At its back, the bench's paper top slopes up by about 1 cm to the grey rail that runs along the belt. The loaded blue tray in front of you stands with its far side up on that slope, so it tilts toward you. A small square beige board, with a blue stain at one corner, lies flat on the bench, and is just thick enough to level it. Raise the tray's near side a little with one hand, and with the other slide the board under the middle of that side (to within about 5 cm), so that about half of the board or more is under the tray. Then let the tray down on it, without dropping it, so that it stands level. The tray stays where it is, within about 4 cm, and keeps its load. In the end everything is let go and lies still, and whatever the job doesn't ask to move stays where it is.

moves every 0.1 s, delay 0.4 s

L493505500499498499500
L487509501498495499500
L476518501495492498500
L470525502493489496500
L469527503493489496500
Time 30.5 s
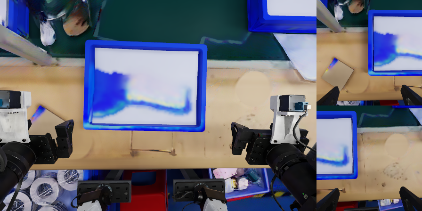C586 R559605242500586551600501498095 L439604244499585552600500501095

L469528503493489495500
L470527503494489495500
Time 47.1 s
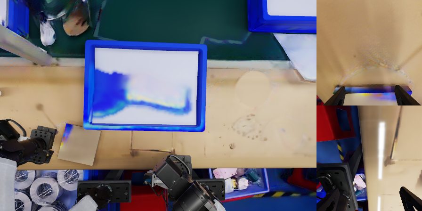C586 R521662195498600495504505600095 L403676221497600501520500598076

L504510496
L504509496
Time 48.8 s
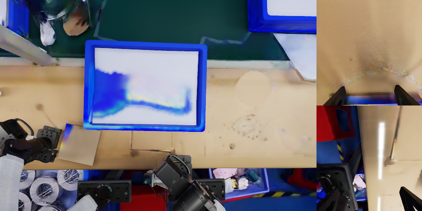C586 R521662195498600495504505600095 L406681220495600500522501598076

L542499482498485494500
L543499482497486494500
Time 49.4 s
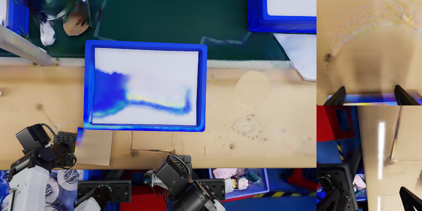C586 R521662195498600495504505600095 L421681215494600500508501600076

L549498488498494496500
L551498487498493496500
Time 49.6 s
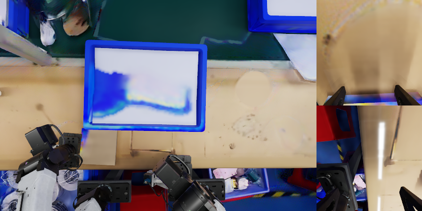C586 R521662195498600495504505600095 L428681214494600500506501600076

L549499487498492496500
L549499487498491496500
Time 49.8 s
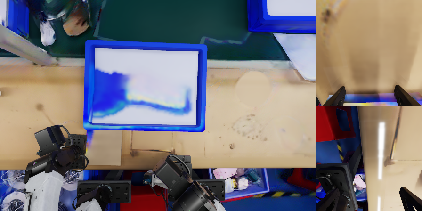C586 R521662195498600495504505600095 L433681213494600499505501600076

L548498490498491496500
L548497492498490496500
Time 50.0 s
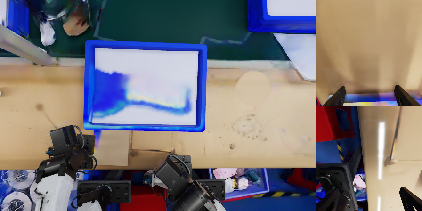C586 R521662195498600495504505600095 L440680213494600500506500600076

L533498494498490497500
L533497497499490496500
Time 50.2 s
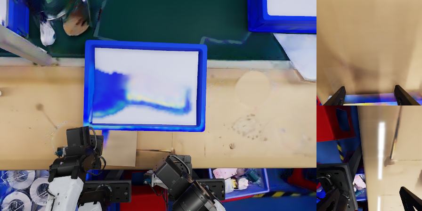C586 R521662195498600495504505600095 L446681212494600500507500600076

L537497501501492496500
L536497503501494495500
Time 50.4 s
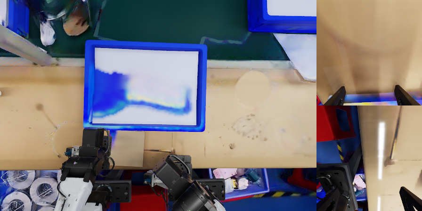C586 R521662195498600495504505600095 L454681212494600501507500600076

L535497502501494495500
L534497501500494495500
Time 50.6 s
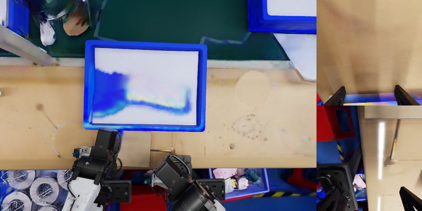C586 R521662195498600495504505600095 L459681211494600500504500600076

L533497500500497495500
L527497500500497495500
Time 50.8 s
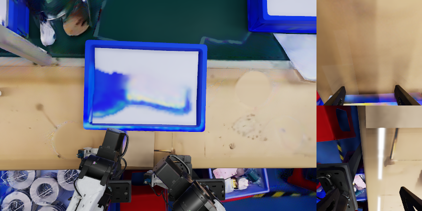C586 R521662195498600495504505600095 L464681211493600500505500600076

L517492500500496495500
L511486501500497495500
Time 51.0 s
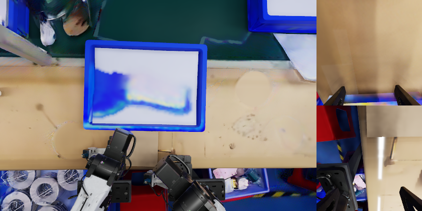C586 R521662195498600495504505600095 L467681211493600500504500600076

L505472502499497495470
L501458502499498496470
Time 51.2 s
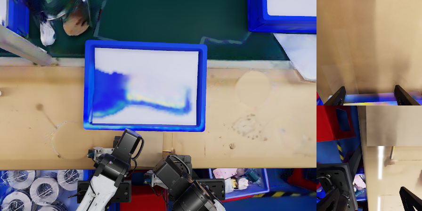C586 R521662195498600495504505600095 L471681211493600501505500600076

L499461499499498497484
L493460495
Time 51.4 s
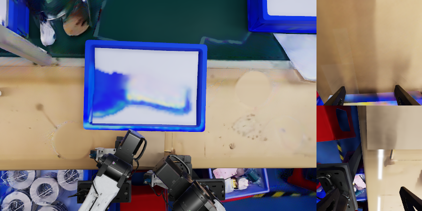C586 R521662195498600495504505600095 L473680211494600500504500600076

L487461491495500501500
L486459493495500500500
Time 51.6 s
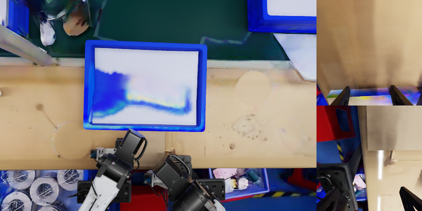C586 R521662195498600495504505600095 L474675213497600502503498600046

L485457499496500500500
L482459502495501500500
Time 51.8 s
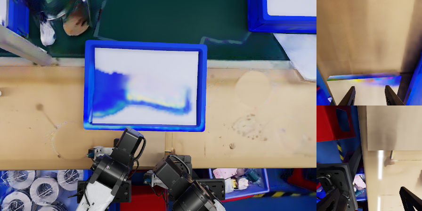C586 R521662195498600495504505600095 L475671214498600504502496600046

L482463503495501501500
R494500500 L482473511495502501500
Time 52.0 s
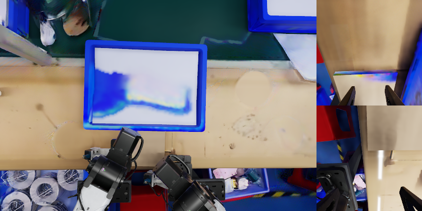C586 R521662195498600495504505600095 L473664215498600503501497600046

R488501499 L481482517494503501500
R485501500 L482487520495503500500
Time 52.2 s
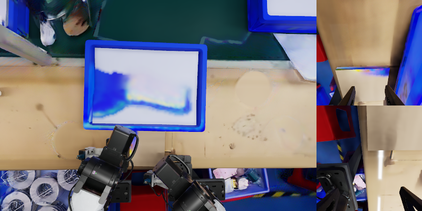C586 R521662195498600495504505600095 L470658217498600504500496600046

R472501501 L486493524496503499500
R462500502502502502500 L490498524497503499500
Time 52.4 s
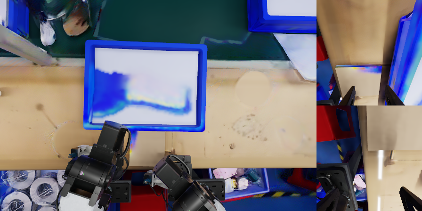C586 R521662195498600495504505600095 L468653220498600504499496600046

R457499504502502503500 L493501523498503499500
R459498505503504504500 L496500518499503499500
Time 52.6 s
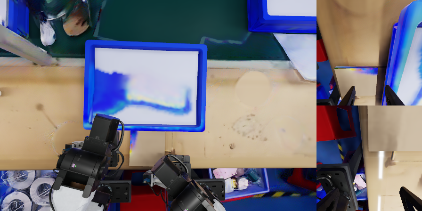C586 R520663195499600493504507600095 L465652224497600501499499600046

R464497505503504505500 L498497513
R468497503502504504500 L500496510
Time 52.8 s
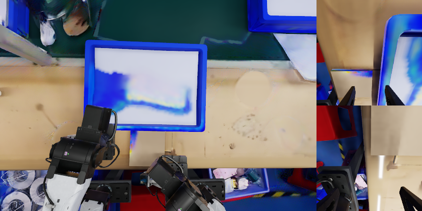C586 R517664194501600492502508600095 L462651228497600500499500600046

R472497502502503504500 L500496508
R476497502502502503500 L500496507
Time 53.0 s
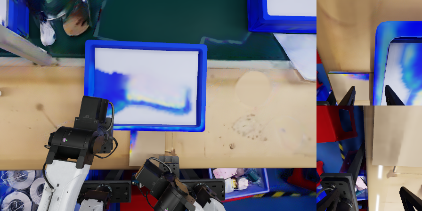C586 R512665194501600493502507600095 L460653231496600497500503600046

R479497501501502503500 L500495507
R484496502501502503500 L501495506
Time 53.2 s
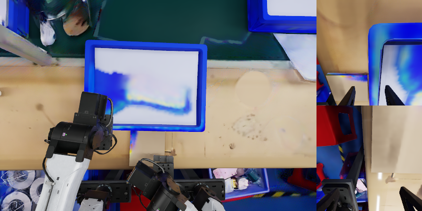C586 R506665194500600494503506600095 L460653233496600497502503600046

R485496502501501503500 L501495504
R484496501501501503500 L501495503
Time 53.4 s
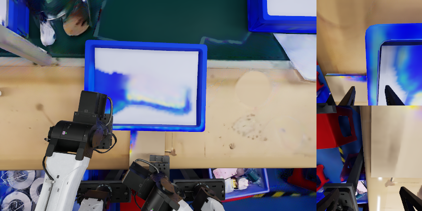C586 R504666194500600494503506600095 L460654234496600497502503600046

R482496501501500503500 L501494503
R481496500501500503500 L501494502
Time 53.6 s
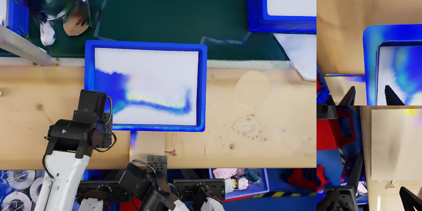C586 R502666194500600494504506600095 L459654235496600497502503600046

R485496500501500503500 L501495502
R488496500501501503500 L501498499
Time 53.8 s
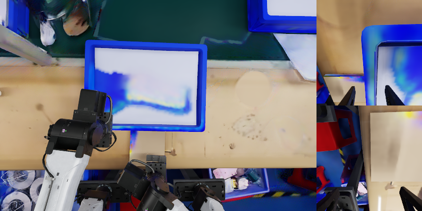C586 R502666195500600494505506600095 L459654235496600497503503600046

R490496501 L500499498
R491496501 L500499497
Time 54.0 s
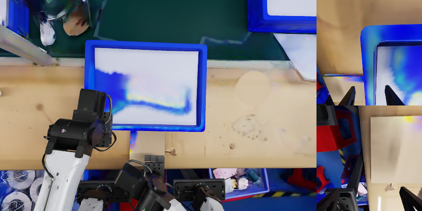C586 R500666194500600494504506600095 L459653236497600499502501600046

R491496500 L500499498
R491495500
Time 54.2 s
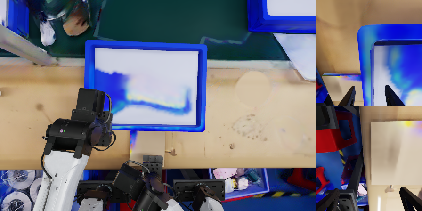C586 R499666194500600494505506600095 L460653236497600499502501600046

R492496500
R495498500
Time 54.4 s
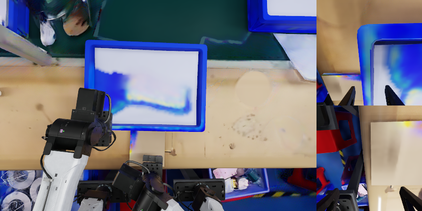C586 R499666194499600494505506600095 L460653236498600499502501600046

hold
hold
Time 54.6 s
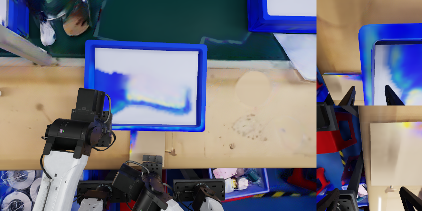C586 R498666194499600495505505600095 L460652236498600499502501600046

hold
hold
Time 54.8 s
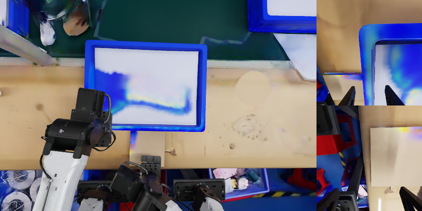C586 R497665195497600495505505600095 L460652236498600498502502600046

R500500498 L500509499
R500501495 L499518498
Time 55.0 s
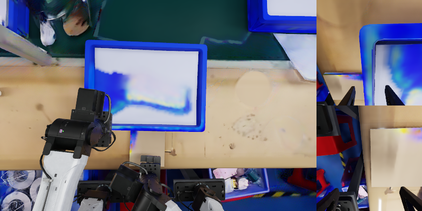C586 R497665194497600495505505600095 L460652236498600498502502600046

R500503488 L499525498
R500506483 L499527499
R502509478500500500500 L500519503
R504511476 L500512504
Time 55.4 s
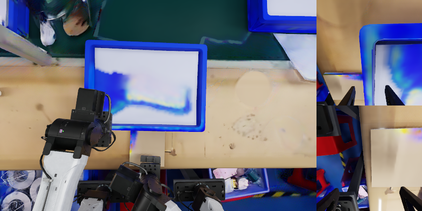C586 R496665194497600495505505600095 L460653235498600498502502600046

R503511477 L500507504
R502512478 L500505502
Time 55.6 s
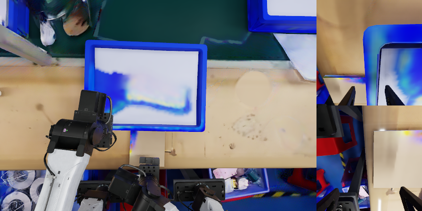C586 R495666192497600495504505600095 L459657234497600496502504600046

R502516482 L500505501
R501519484500502501500 L500505500
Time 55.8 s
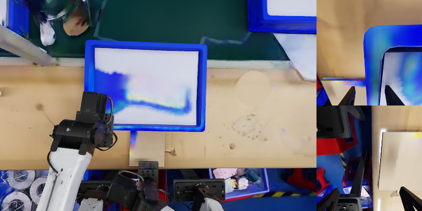C586 R496668187498600495502505600095 L459659234498600497502503600046

R501520490 L500504500500499500460
R500521495 L500503500500499500460
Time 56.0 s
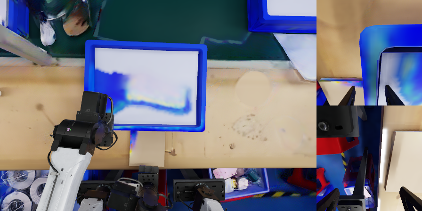C586 R496669184498600495502505600095 L460659235498600498502502600046

R501521499 L500501501500499500474
R501519501 L500501499500500500480
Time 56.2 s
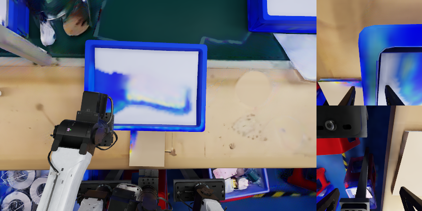C586 R496672180498600494502506600095 L460660235498600498502502600046

R501514501 L500501499500500500480
R501510501 L500501500500500500480
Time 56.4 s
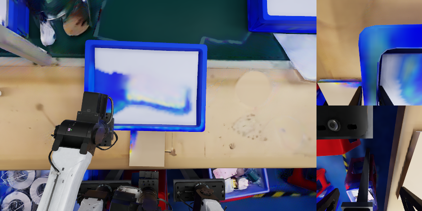C586 R496674179497600494502506600095 L460660235498600499502501600020

R503507501 L500497501498500500490
R505506500 L500493502496500500490
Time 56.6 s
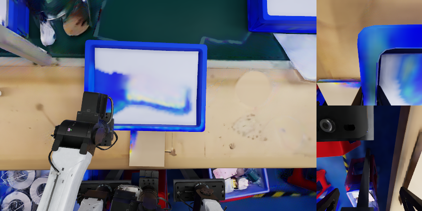C586 R496677179498600494503506600095 L460660235498600499502501600021

R506505500 L500488503494500500490
R507505500 L500485504492500500490
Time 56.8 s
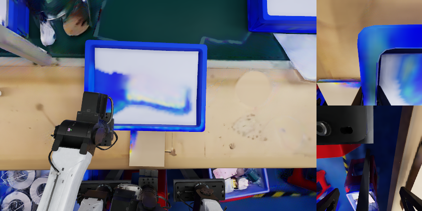C586 R495678179496600494503506600095 L460660235498600499502501600021

R507505500 L500485503493500500490
R506504500 L500487502494500500490
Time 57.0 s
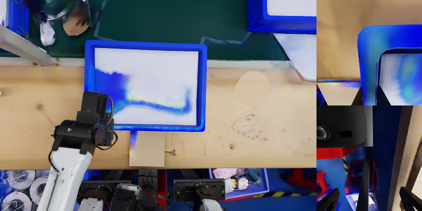C586 R494679179496600495503505600095 L460660235498600498502502600021

R504502501 L500487502494500500490
R502501501 L500486502494500500490
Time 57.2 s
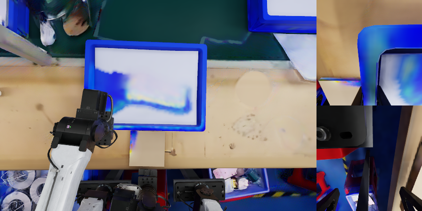C586 R494679179496600495503505600095 L460658236498600495502505600021

L500484503494500500490
L501484502496500500490
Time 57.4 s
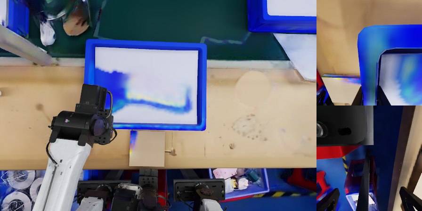C586 R496680179497600494503506600095 L460657236498600492502508600021

L501486501497499500490
L501489500
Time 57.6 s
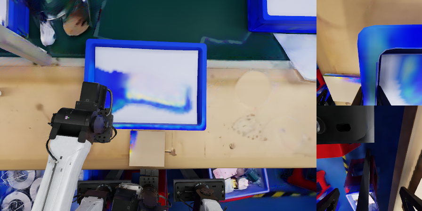C586 R496680179497600494503506600095 L459656236498599490502510599021

L501490500
L501490499
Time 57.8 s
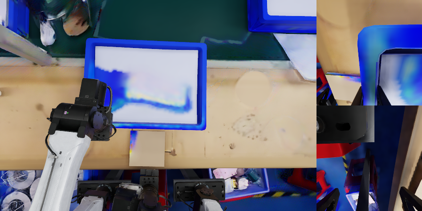C586 R496680179497600494503506600095 L459655237497599487502513599021

L501490499
L501490499
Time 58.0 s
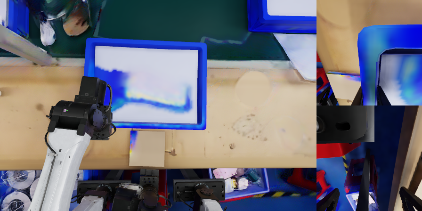C586 R496680179497600494503506600095 L459654237497599486502514599021

L501490499
L501490499
L501490499
L501490499
L501490499
L501490500
L501490500
L501491499
L501492499
L501493499
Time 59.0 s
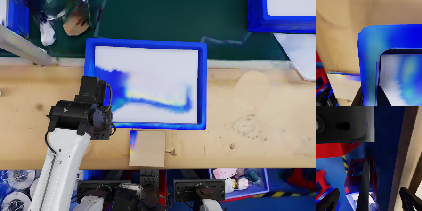C586 R496680179497600494503506600094 L459654237497599486502514599021

L500494498
L500495498
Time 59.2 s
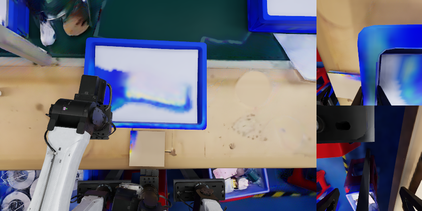C586 R496680179497600494503506600094 L459654238497599485502515599021

L500495498
L500495498
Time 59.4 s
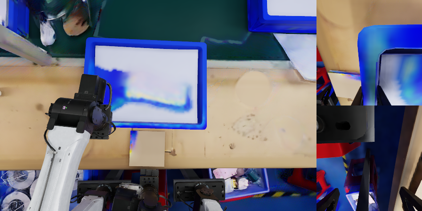C586 R496680179497600494503506600094 L459653238497599485502515599021

L500495498
L500495498
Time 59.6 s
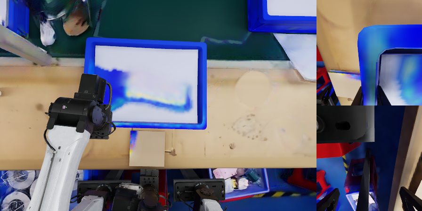C586 R496680179497600494503506600094 L459653238497599485502515599021

L500496498
L499496498
L499496498
L500496498
L500497498
L500497498
L499497498
L500498498
L500498498
L500499499
L499500499
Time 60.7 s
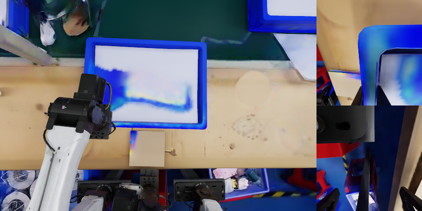C586 R496680179497600494503506600094 L459653238497599485501515599021

hold
R496497506501498501500
